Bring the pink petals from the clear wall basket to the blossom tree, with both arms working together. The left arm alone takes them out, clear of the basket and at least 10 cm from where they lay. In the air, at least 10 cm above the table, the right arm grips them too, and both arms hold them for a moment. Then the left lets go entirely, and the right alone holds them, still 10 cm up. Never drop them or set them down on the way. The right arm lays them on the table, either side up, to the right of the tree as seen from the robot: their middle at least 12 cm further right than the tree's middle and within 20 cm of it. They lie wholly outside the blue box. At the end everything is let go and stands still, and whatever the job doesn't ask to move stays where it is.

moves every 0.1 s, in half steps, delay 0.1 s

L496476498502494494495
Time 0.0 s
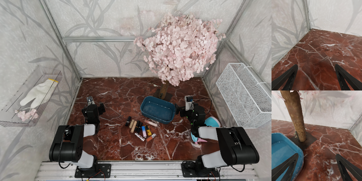C551 R582695382485533593598496517095 L422698381465539585592499539096

L492454496505486490495
L483408491513476483492
L475370490519466477492
L469358480522462471492
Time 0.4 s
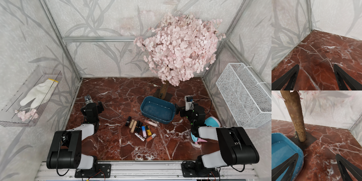C551 R582695382485533593598496517095 L420690380462538584589492544087

L466368468516460469492
L463388456510460469492
L461396450508462468492
L457398443508462468492
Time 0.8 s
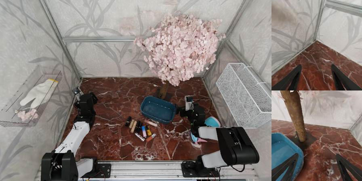C551 R582695382485533593598496517095 L416664378453531582578472556075

L456396437510462469492
L448396431512460469492
L448398425512460469492
L447402419510460469492
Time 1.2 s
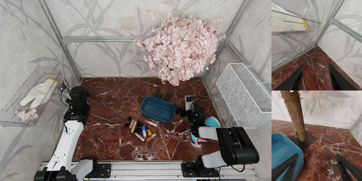C551 R582695382485533593598496517095 L410644371444531577563455564063

L447404415510460467492
L445414413510458467492
L445426413508458466492
L445452418502456464492
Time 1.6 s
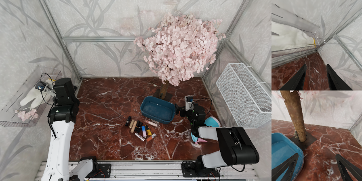C551 R582695382485533593598496517095 L402623360436532569542439567051

L444470424496456464492
L446492431492456463492
L446504433490456463492
L448520437486458463492
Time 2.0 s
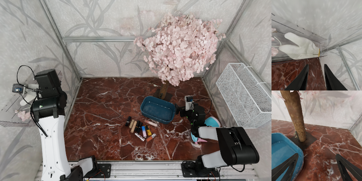C551 R582695382485533593598496517095 L392613350428541556515431571039

L450530441484458463492
L455544445482460463492
L459552449480462465492
L476546460484474473492
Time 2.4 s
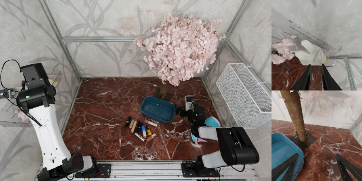C551 R582695382485533593598496517095 L382615342425555537488434574027

L482542465485478475492
L488538465487480479492
L484532467489480481493
L486532473489482483500
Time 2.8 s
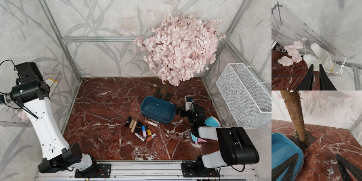C551 R582695382485533593598496517095 L377620338428565524471440575015

L491522479491488487500
L493518482491490489500
L495516482493490490500
L493518482491490489500
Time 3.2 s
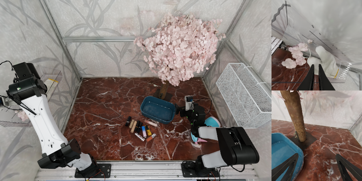C551 R582695382485533593598496517095 L375624336431570518463445575013

L493520482491490489500
L493520482491490489500
L495516484493492492500
L499510486494494496500
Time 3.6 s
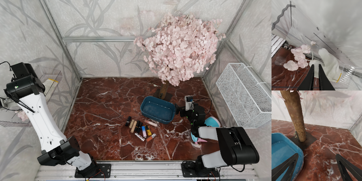C551 R582695382485533593598496517095 L373626335433573513458448574013

L501508488494496498500
L501506490494498498500
L501506490494498498500
L501506490494498498500
L501506490494498498500
L501506490494498498500
L501506490494498498500
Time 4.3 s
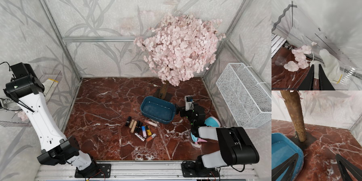C551 R582695382485533593598496517095 L373626334434574512457449574013

L500504492
L500502494
hold
hold
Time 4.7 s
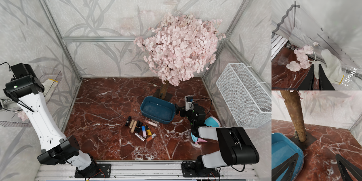C551 R582695382485533593598496517095 L374627333435575511456451575013

hold
hold
L490508497498496498500
L482516499496494496500
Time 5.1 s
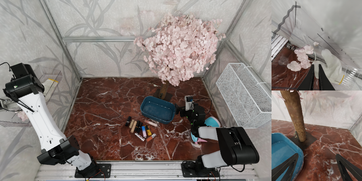C551 R582695382485533593598496517095 L374627333435575510455451575013

L484516499496496496500
L486516501494496496500
L488514501
L486514499496496498500
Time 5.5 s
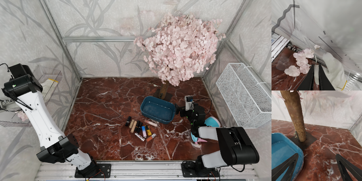C551 R582695382485533593598496517095 L371629333436576506452454575013

L486516499496496496500
L488514503
L488516503496498496500
L490514503496498498500
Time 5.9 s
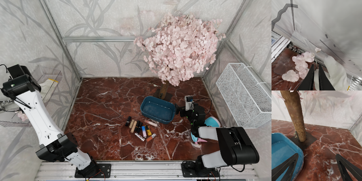C551 R582695382485533593598496517095 L369631332437577503450456574013

L492510502
L494508502
L496508502
L496508504
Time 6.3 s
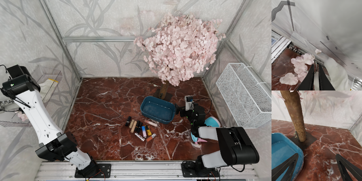C551 R582695382485533593598496517095 L368632332437578502449457574013

L498508504
L498506504
L498506504
L498506504
L498506504
L498506504
L498504504
L498502504
hold
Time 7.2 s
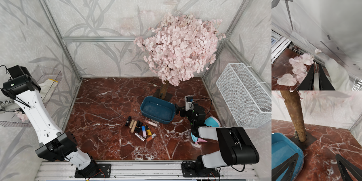C551 R582695382485533593598496517095 L367633332438578502448457574013

hold
L500500500500500500495
L500500500500500500495
L500500500500500500495
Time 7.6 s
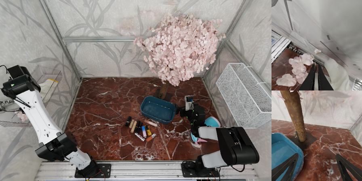C551 R582695382485533593598496517095 L367633332438578502448457574007

L500500500500500500495
hold
hold
hold
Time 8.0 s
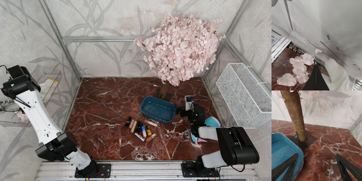C551 R582695382485533593598496517095 L367633332438578502448457574000

hold
L502492500500502502506
L504486500500506504500
L506472498500510506500
L510460497501514510500
L514442495505520512500
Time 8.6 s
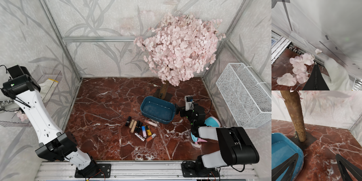C551 R582695382485533593598496517095 L367632332437578502450457575000

L519436491507524514500
L521424489511528515500
L525420487513530515500
L521424489513528515500
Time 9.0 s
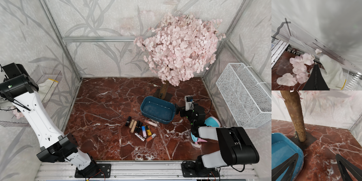C551 R582695382485533593598496517095 L369624332433574510460453579000

L520436493509526513500
L516458497506520508500
L512474499504514504500
L510488499502508500500
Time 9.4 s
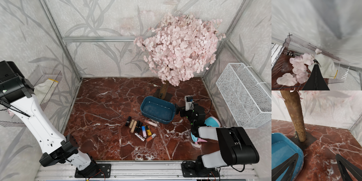C551 R582695382485533593598496517095 L370616331431569520471448580001

L510488499502506500500
L510490499
L508494500
L506496500
